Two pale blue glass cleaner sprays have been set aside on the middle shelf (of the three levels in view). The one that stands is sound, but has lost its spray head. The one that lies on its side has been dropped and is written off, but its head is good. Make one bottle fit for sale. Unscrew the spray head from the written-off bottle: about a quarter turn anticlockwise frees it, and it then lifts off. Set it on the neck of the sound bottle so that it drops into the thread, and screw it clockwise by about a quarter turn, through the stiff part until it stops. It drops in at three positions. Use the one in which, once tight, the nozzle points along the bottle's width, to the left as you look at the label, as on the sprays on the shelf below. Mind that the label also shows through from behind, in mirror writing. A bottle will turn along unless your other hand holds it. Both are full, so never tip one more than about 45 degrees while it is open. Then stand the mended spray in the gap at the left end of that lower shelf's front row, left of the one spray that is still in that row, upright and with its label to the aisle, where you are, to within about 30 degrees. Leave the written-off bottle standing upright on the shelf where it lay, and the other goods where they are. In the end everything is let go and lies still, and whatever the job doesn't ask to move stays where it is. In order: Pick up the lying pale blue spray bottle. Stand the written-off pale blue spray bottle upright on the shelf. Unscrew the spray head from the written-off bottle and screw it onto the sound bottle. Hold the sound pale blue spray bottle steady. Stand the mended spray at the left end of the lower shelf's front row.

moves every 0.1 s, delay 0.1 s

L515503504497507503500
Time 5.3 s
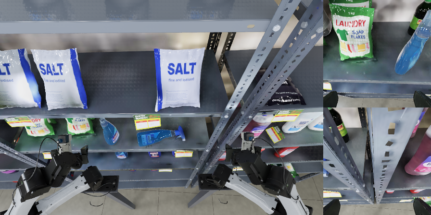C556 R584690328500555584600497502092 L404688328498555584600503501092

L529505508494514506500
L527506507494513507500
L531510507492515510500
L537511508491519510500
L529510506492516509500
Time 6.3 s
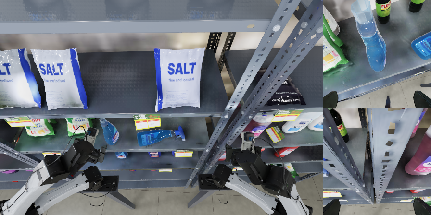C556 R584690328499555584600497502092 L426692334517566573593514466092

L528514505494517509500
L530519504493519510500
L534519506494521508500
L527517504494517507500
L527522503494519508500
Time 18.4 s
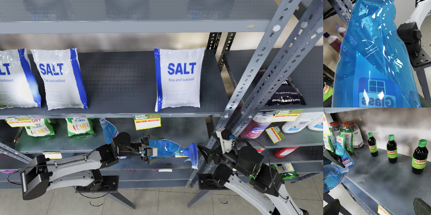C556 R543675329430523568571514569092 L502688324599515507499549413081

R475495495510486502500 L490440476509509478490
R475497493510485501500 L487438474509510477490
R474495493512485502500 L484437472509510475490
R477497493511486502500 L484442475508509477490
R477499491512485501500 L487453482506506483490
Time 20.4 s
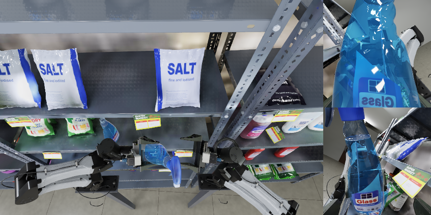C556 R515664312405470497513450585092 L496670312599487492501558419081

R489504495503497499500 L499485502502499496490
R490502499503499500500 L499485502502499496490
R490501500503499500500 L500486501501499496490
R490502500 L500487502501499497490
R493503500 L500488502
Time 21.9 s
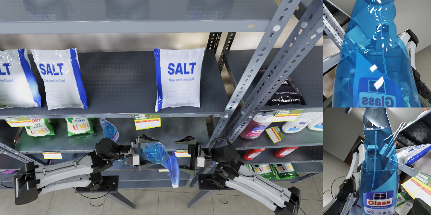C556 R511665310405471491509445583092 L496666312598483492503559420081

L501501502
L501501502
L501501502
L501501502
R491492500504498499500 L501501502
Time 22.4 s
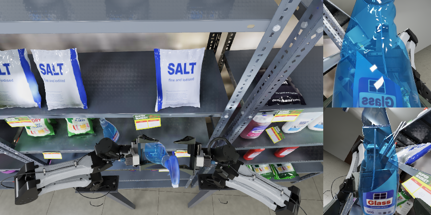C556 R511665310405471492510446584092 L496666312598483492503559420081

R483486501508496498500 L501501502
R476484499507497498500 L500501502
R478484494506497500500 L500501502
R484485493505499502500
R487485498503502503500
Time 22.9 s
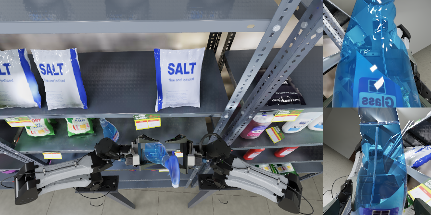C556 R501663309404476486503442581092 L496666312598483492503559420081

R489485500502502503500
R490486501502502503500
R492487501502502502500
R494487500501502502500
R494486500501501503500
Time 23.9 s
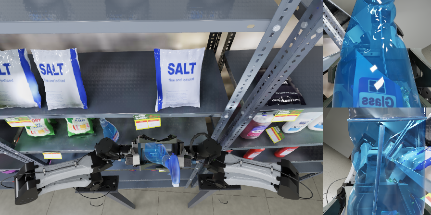C556 R494661309404476487504442581092 L496666312598484492503559419081

R502488499502500503500
R503488499502500503500
R503488499502500503500
R503488499
R503488499
R503488499
R503488499
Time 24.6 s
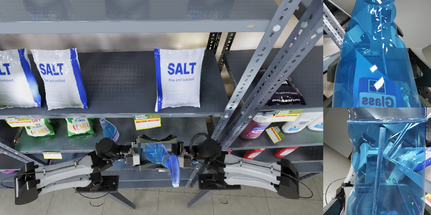C556 R494661309404475488505441581092 L496666312598484492503559419081

R503490499
R502494500
R501498500
hold
hold
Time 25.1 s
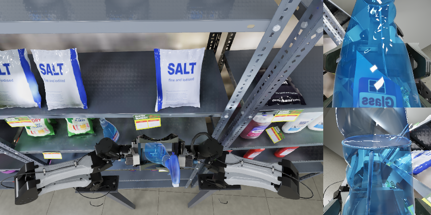C556 R495658309404473487506441580092 L496666312598484492503559419081

hold
R500500500500500500460
R500500500500500500460
R500500500500500500460
R500500501500500500460
R500500501500500500460
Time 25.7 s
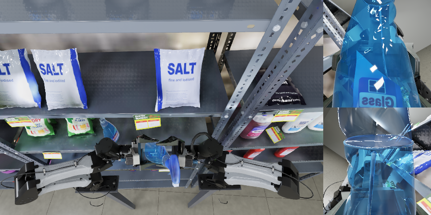C556 R495658309404474487506440580072 L496666312598484492503559419081

hold
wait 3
L501501499500500500514
L500501499500500500512
L500501500500500500510
R502497499 L501506501
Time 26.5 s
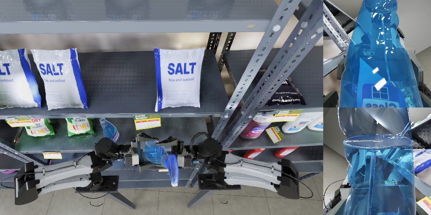C556 R494660309404476488505441581072 L496664312598482492504560420092

R502496499 L502508502
R502497499 L502507502
R502497499 L489515503
R502497499 L475521504
R502497499 L477523502
R502497496 L474533504497500506500
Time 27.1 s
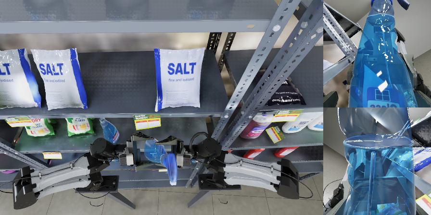C556 R494660310404476489506441581072 L488659311596474491509563423092

R502496496 L472543506495500510500
R503494498 L481549504493502512500
R495506497495502498490 L484543497495505512500
R487519494490504494490 L486545496496505515500
R487519496490505495490 L489543497496504514500
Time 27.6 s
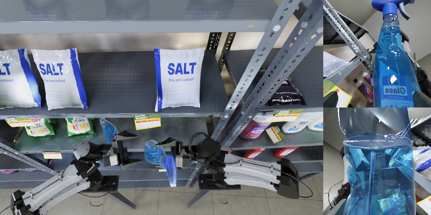C556 R492664306403480486499444583072 L477661313597477495512565425093

R486523499488508493490 L493538494500504514500
R485526501487511492490 L496537496501503515500
R489518501489510494490 L498527497503502512500
R490522501488511493490 L497518496507502510500
R489524499487512492490 L497520496508501512500
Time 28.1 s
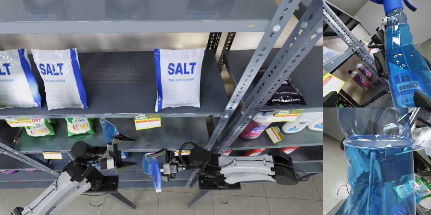C556 R486676302400494492496456590072 L473666311599489494504567426092

R492518499489510494490 L498521498507501510500
R492523498489511493490 L498519497509501510500
R492524496488512492490 L498523498508500513500
R494518496490510494490 L499522499507500511500
R495520495489511494490 L498521499510500511500
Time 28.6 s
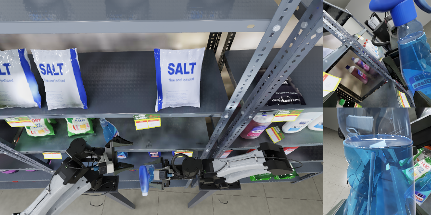C556 R481690297401511499495468595072 L471667309600501496497575433092

R495520494488513494490 L498525499510500514500
R496516493489511496490 L499524501509500513500
R497517493489512496490 L500524503511500514500
R496517492488514495490 L501529504509501518500
R496515491489513496490 L503529504508501517500
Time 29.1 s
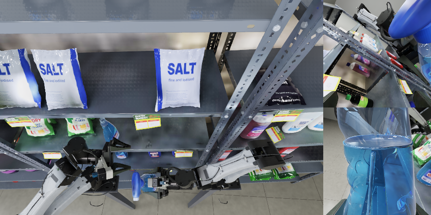C556 R480703290404526506500479598072 L469670307599515499487581443092

R496514490489513497490 L504527503509503517500
R495509488488515499490 L504527501508504519500
R494508487488515499490 L504526501507504519500
R494509485488515500490 L504526500507505520500
R494510486488516501490 L503527498506506521500
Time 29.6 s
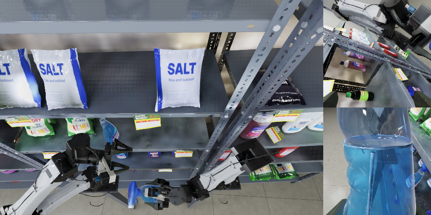C556 R482719283410542512507487599072 L469672306595532499471584454092

R495510486489516501490 L504526498506506520500
R497513485489516501490 L503525494506507520500
R498514485490517501490 L502525490505508521500
R498511486491516502490 L501525490504508521500
R496499494493514505490 L500525488505509522500
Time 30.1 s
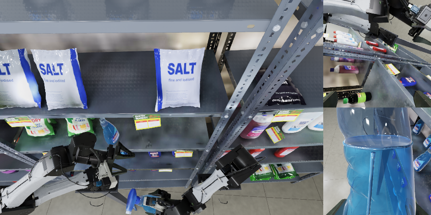C556 R484733274417554517517495598072 L469672301587549494452581465092

R494488501495511508490 L499525483506512525500
R492482504498509509490 L497523478507514526500
R493482504499507508490 L496523478508513526500
R493483503500507507490 L493523477509513525500
R493483503500506507490 L492523477510512525500
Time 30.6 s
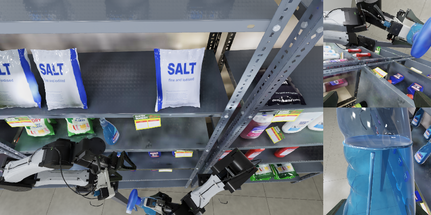C556 R484734273418554519522500598072 L467674290570570483428568485092

R493483503501506507490 L491524477510511525500
R494484503501505507490 L492525479509509523500
R494484503501505507490 L493525484508506520500
R494484503501505507490 L496527489506504516500
R494485503501505507490 L497528492505502513500
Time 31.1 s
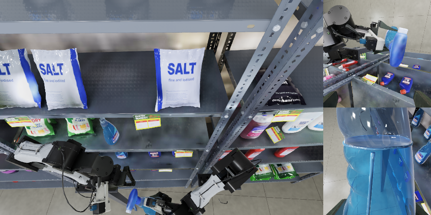C556 R484733273418554519522500597072 L466676281552583482416554502092

R494485503501505506490 L497529493504502512500
R495485504502505506490 L496530494504502512500
R495485504502505506490 L497532494504502513500
R495485504502505506490 L497534493504503513500
R495485504502505506490 L496535493504503513500
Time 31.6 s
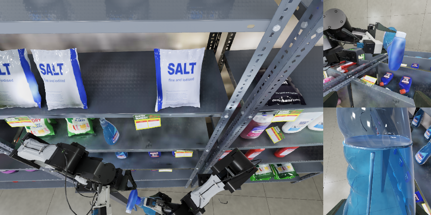C556 R484733273418554518522501597072 L467677279551584482415552505092

R495485504502505506490 L495536494505503514500
R495486503501505506490 L494534496504502513500
R496488502501504505490 L494533498504502513500
R497492502500503503490 L493532499504502512500
R498494501500502502490 L492531499504502512500
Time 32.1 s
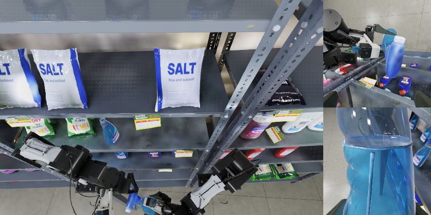C556 R483731274417550522525500597072 L468679278549586483414550506092

R498495501 L492530499504502512500
R499496501 L492530499504502512500
R499496501 L492530498503502512500
R499496501 L492530498503502512500
R499496501 L492530498503502512500
R499496501 L492530498503502512500
R499496501 L492530498503502512500
R499497501 L493524498503502510500
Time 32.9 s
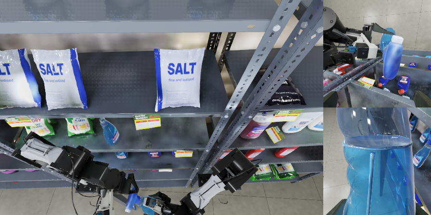C556 R482730274416550523526500597072 L467682278546587484412547507092

R500497501 L494516498502501507500
R500498500 L495510499501501505500
L495507500500500503500
L495507501500500503500
L495506501500500503500
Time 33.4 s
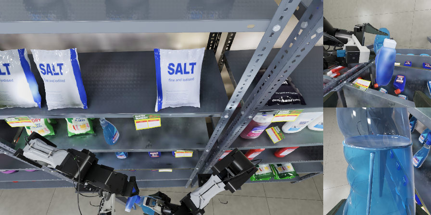C556 R482730274416549523527500596072 L467685278542590485410543508092

L496505501
L496505501
L496505501
L496505501
L496505501
L496505501
L496505500
L497503500
L498501500
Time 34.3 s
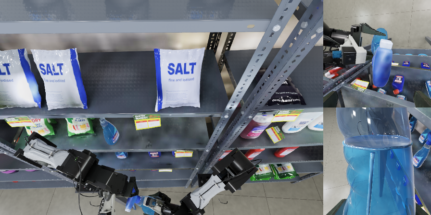C556 R482730274416549523527500596072 L466686277540590484410542508092

L498501501
hold
L500511500503504500464
L501521499506507499464
L506525497506507498483
L508522497505505497500
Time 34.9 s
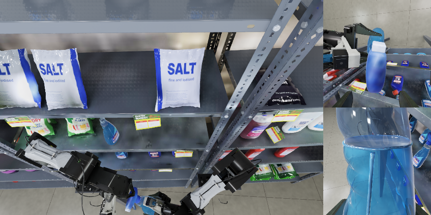C556 R482730274416549523527500596072 L466692277538591485409540513057

L508516499504503497500
L507512500503502498500
L508509500502502498500
L508508499502501498500
L507509500
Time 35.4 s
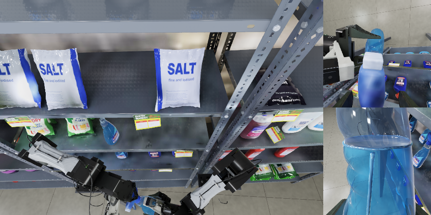C556 R482730274416549523527500596072 L469698276539591485410541515056

L507509500
L506508500
L507507500
L507507500
L506505501
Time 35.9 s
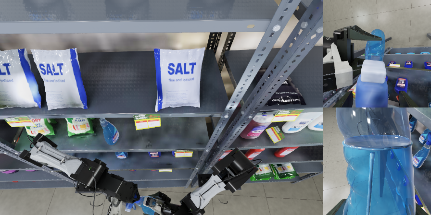C556 R482730274416549523527500596072 L470701275540591485410542515056

L504503502
L504501502
L504501502
L504501501
L504501501
L504501502
L504501502
L504501502
L504501502
L504501501
L503502501
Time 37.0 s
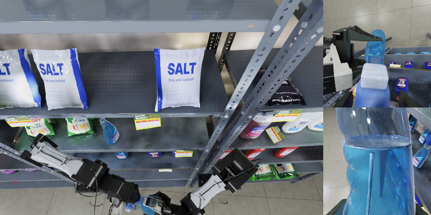C556 R482730274416549523527500596072 L471701275540591486410542515056

L502501502
L502501501
L502500501
L502500501
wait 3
L501500501500500499460
L501500500500500499460
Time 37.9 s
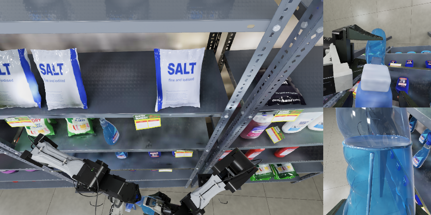C556 R482730274416549523527500596072 L471701275540591487411542516035

L500500500500500499466
L499501500500500500470
L499501501500500500470
L499501501500500500470
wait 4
L499500500496491501490
L499500500492482503490
L499500501484466506490
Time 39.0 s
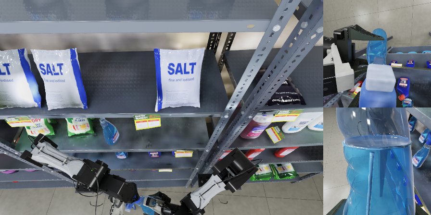C556 R482730274416549523527500596072 L472702275541590486410542513031

L500500501478453508490
L500500501474443510490
L499499501471437511490
L499499501470435511490
L500499501470434511490
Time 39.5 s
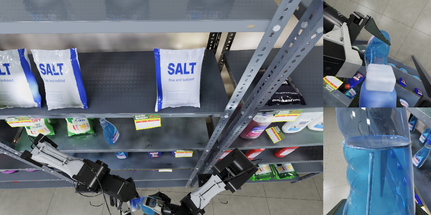C556 R482730273416550523527500596072 L472701276541590485419528449031

L499500501470435511490
L499500501471437511490
L500500501474443510490
L502500505478445509490
R500500503 L503502506483454509490
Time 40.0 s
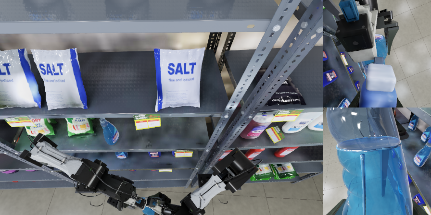C556 R482730273416550522527503596072 L472700275541589481467495406031

R500500503 L503502506488465507490
R500500502 L502499507494478504490
R500500502 L501496507497485503490
R500500502 L499491508500490502490
L497486509501493502490
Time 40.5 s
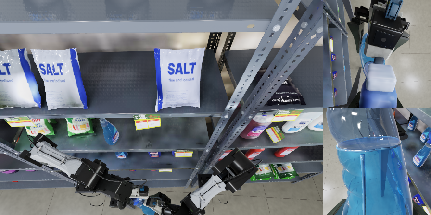C556 R482730273416549523527502596072 L472700276541589481492483402031

L495481509501494501490
L494477508501495500490
R501502498 L494478508501496499490
R501502497 L495479507501496499490
R501502497 L498483506501496498490
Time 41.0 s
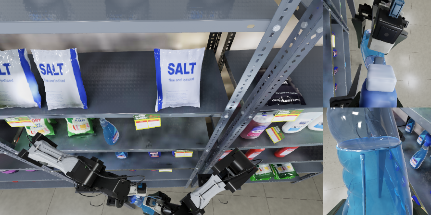C556 R482729274416548525527498596072 L468697278537591484495484401031

R501502497 L503484503499496496490
R501502498497500500490 L505485502499497496490
R501503498497500500490 L504485501499497496490
R501503498 L504485501499497496490
R502503498 L504485502499497496490
